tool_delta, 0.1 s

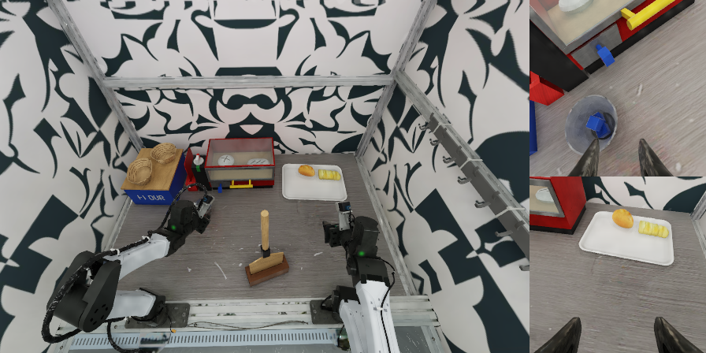R 245 715 373, -13 54 83, 99 -2 17, 69. L -240 800 464, 22 60 77, 84 29 -47, 36. Camera 884, 0 78 63, 100 0 0

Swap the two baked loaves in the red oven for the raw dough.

R500500500500500500501 L495498512502497502499
